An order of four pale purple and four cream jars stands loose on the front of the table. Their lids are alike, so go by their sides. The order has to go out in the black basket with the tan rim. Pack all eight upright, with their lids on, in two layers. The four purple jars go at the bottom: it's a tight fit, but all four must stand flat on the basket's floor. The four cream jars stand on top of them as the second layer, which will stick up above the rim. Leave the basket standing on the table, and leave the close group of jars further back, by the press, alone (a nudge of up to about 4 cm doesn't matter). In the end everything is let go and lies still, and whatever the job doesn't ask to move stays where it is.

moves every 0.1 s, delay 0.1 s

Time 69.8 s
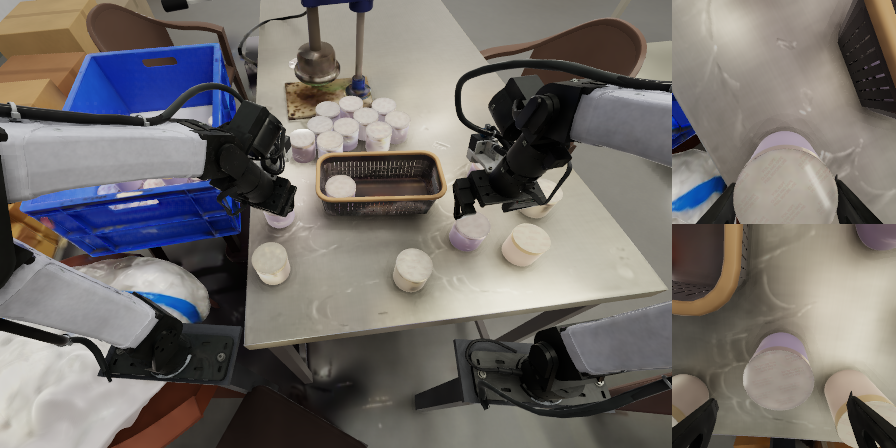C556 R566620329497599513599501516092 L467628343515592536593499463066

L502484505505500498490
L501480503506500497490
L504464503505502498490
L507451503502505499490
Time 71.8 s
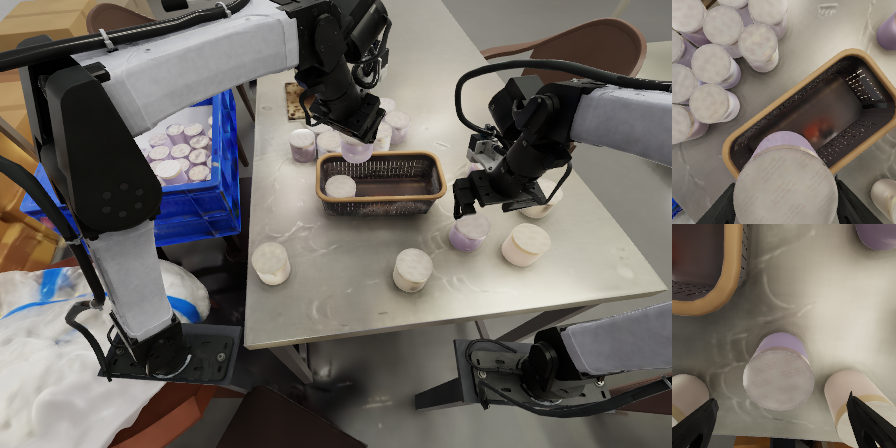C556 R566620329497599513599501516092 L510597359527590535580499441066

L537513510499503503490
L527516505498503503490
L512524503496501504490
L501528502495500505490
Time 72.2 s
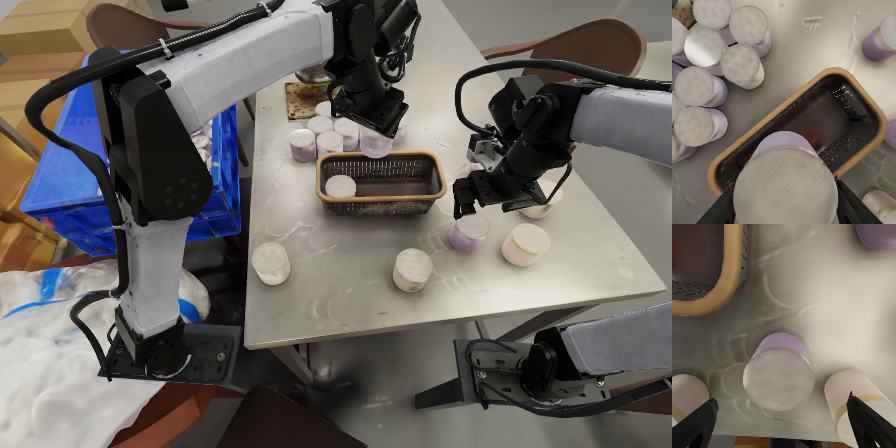C556 R566620329497599513599501516092 L519597362528589535578499438066

L499531501495500505490
L498532501495500505490
L498532501495500505490
L496534501494500505490
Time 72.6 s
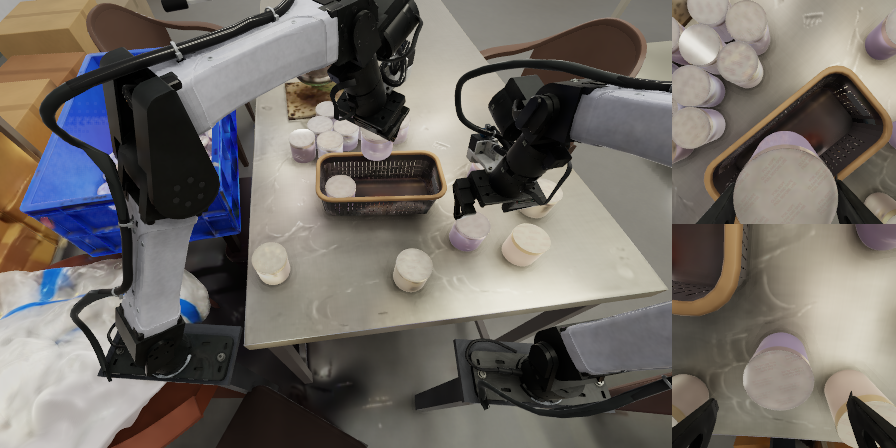C556 R566620329497599513599501516092 L519599362528590534578499438066

L495537500493500506490
L494538500493500506490
L494538499493500506490
L495536499493500506490
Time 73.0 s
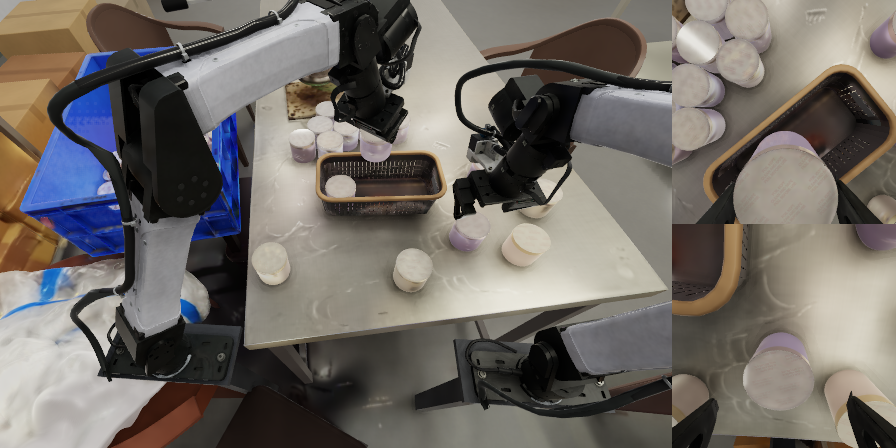C556 R566620329497599513599501516092 L519601363527591533578500438066

L495533498494500505490
L496530498494500505490
L496528497494500504490
L496527497495500504490
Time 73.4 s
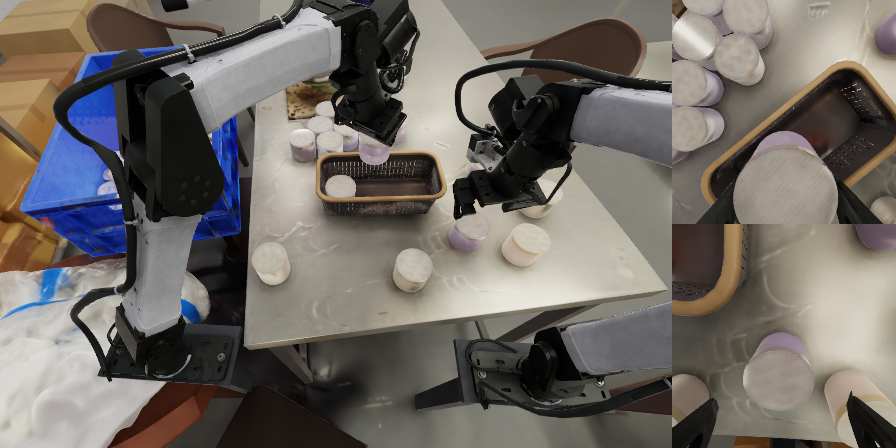C556 R566620329497599513599501516092 L518603363526591532578500438066

L496527497495500504490
L497524498495500504490
L498516499497500503490
L499506499
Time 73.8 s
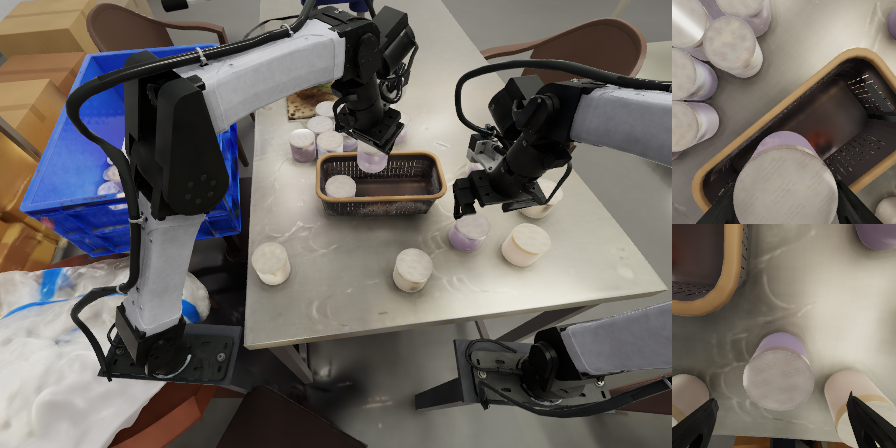C556 R566620329497599513599501516092 L518609363523593529578500438066

hold
L499498499
L499498499
L499498500
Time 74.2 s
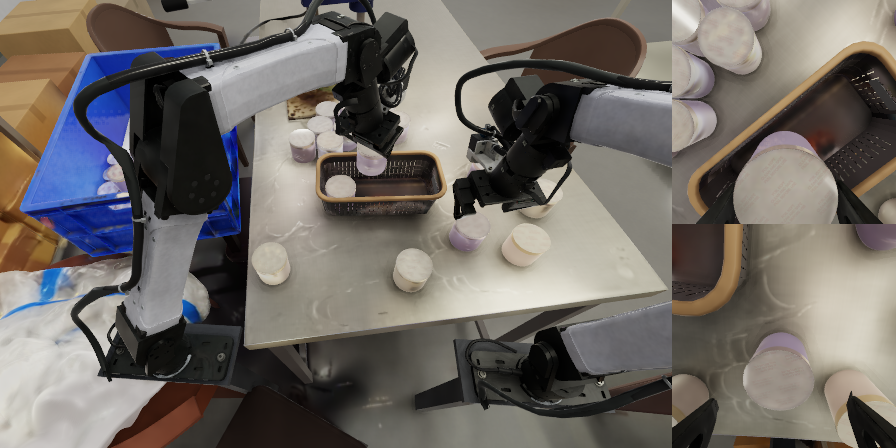C556 R566620329497599513599501516092 L517610363522594528578500438066

L500497500
L500497500
L500497500
L500497500
L500497500
L500497500
L500497500
L500497500
L500497500
L500497500
L500497500
L500497500
L500497500
R500501500 L497501501
R499504499 L494504503
R499506499 L494508503
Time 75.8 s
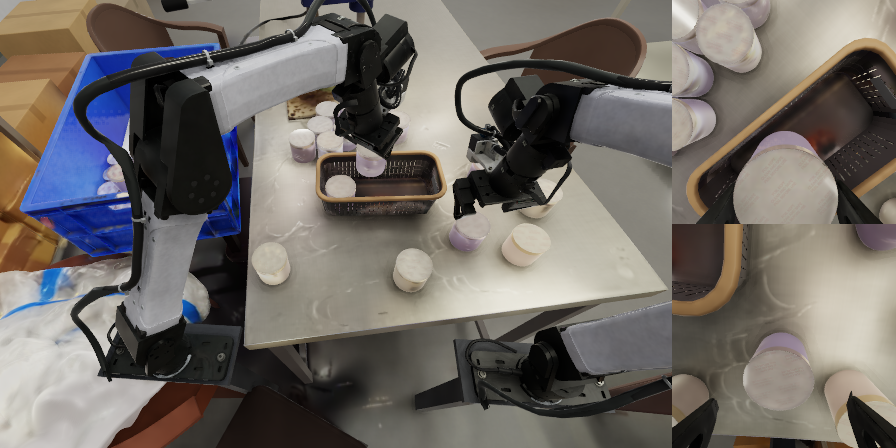C556 R566621329497599514599501516092 L517612362522594527578500438066

R498506498 L495509504
R498506498499500499500 L497503502
R498506498 L499498501
R499507498 L500494502
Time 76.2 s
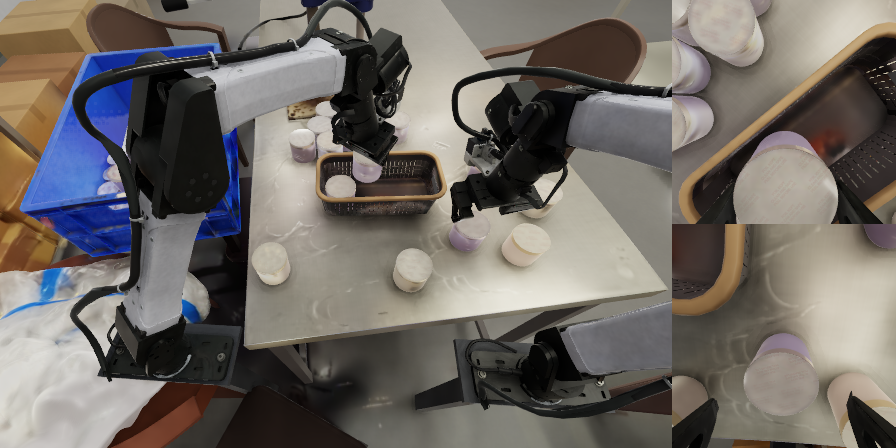C556 R565622328497599513599501517092 L516616363521594527578500438066

R500508498 L500493502
R500509498 L500493502
R500509499 L500494502
R501509499 L500501502
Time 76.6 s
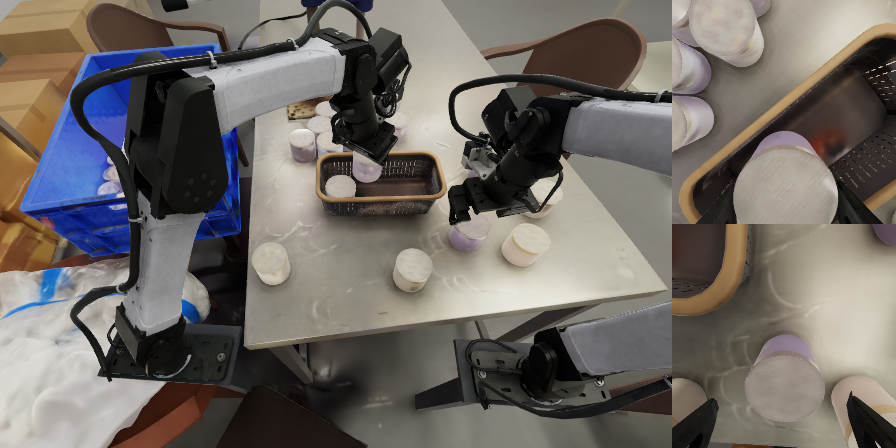C556 R565624328497599514598501517092 L516615363521594527578500438066

R502509499 L499511501
R502509499 L498521499
R502508499 L498526498
R502507499 L498518498
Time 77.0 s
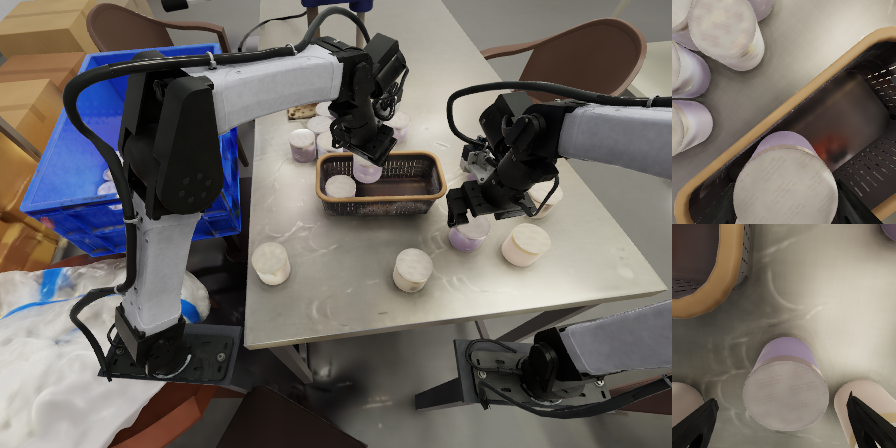C556 R565626328497599514599501517092 L516619363523593529578500438066

R502507499 L498516499
R502507499 L499515500
R502506499 L499515499
R502506499 L499514499
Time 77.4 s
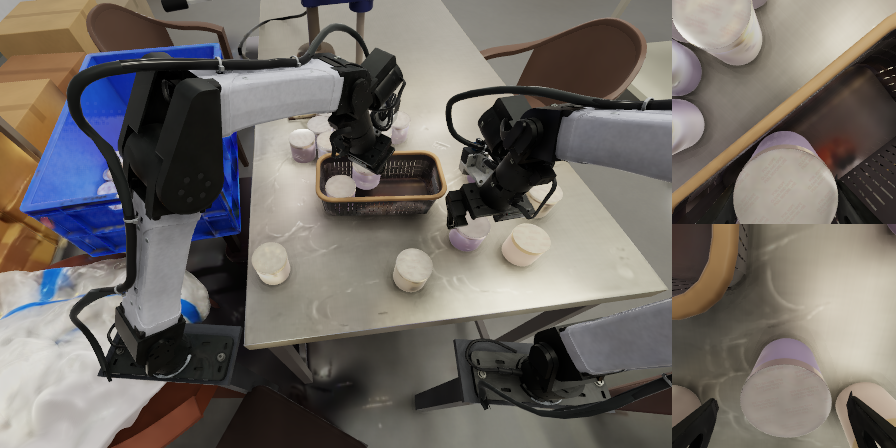C556 R565627328497599514599501517092 L515623363523593529578500438066

R502507499 L499514499
R502507499 L499514499
R502506499 L498512498
R501507501499501499492 L498511499
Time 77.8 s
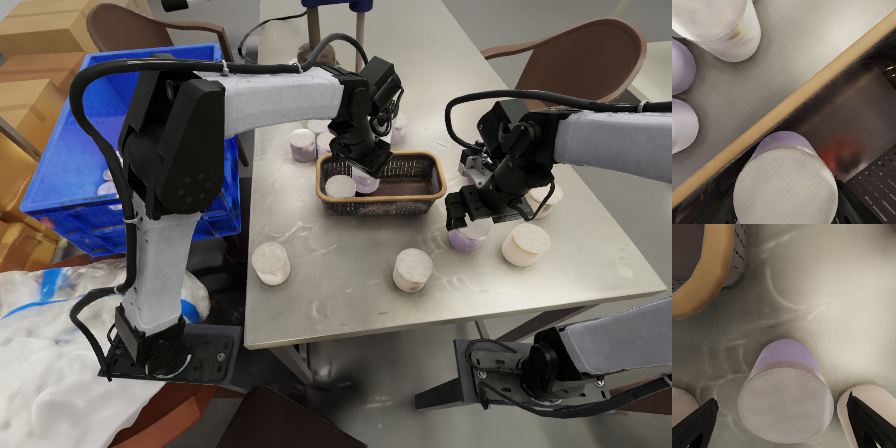C556 R565628328497599514599501517092 L515626363523593529578500438066

R501508503499501499492 L498511499
R501509503 L498511499
R501507502 L498509499
R501504501 L499507499
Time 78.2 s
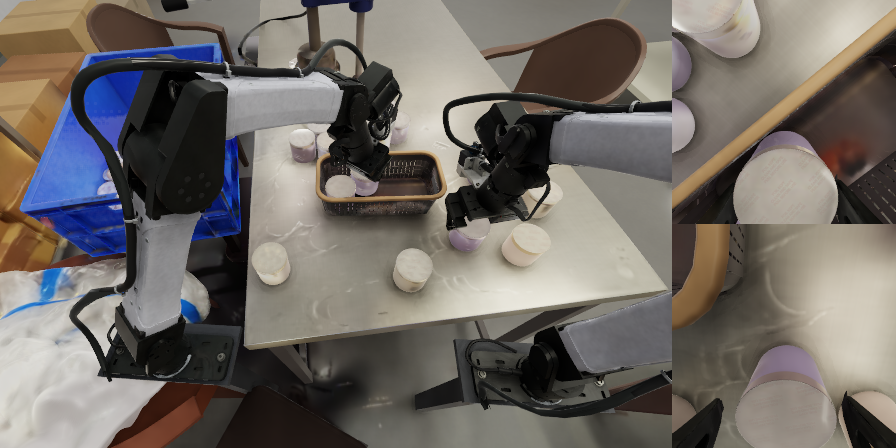C556 R564630329497599514599501517085 L515628363523593529578500438066

R501503500 L500505500
R501502500 L500504500
R501502500 L500505500
R502502500 L500505500
R502502500 L500505500
L500505499
